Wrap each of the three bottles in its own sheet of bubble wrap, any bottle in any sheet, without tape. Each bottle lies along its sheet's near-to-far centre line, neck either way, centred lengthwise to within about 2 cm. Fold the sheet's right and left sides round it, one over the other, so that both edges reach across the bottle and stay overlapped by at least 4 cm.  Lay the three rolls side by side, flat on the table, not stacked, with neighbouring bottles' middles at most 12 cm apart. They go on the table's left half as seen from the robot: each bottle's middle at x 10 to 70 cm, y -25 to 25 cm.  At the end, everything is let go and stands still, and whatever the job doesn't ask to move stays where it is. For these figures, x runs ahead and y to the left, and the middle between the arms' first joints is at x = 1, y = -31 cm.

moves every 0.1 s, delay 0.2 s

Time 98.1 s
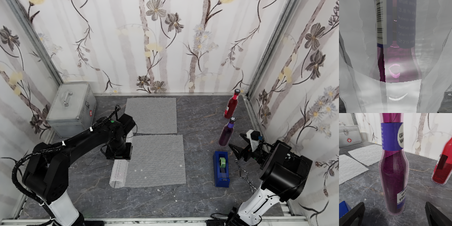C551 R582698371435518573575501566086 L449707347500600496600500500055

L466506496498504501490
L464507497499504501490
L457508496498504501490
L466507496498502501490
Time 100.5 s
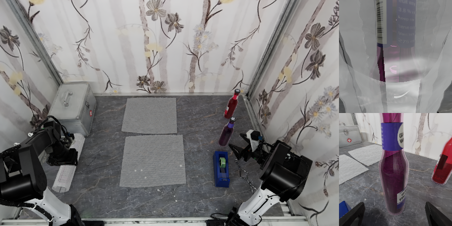C551 R582698371435518573575501566086 L387717347500600501600500503056

L509514496497500499508
L512507494496500499521
L513499493496500499517
L512484492496499499511
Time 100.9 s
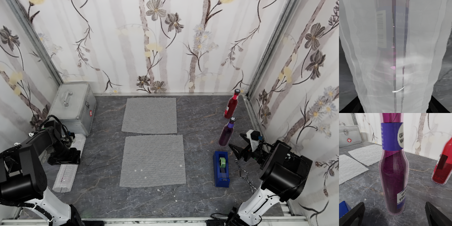C551 R582698371435518573575501566086 L387717348499600503600501502078

L510471492496498499500
L520474493496498499500
L531484491494498498500
L539497487492498498500
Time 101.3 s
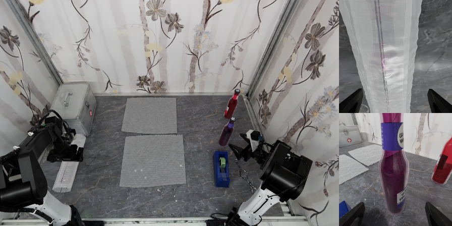C551 R582698371435518573575501566086 L390709349498600506600502501093

L536503488491497498500
L527504491493495498500
L519491493495495499491
L514478494495495499491
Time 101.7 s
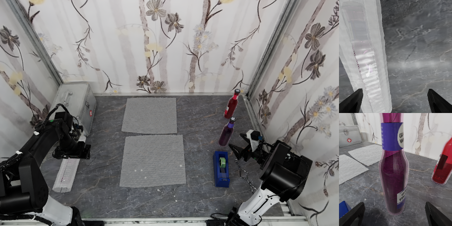C551 R582698371435518573575501566086 L402703348499600504600501498093

L509482495496496499494
L505494494495497499500
L503509490493497499500
L502514491492498499500
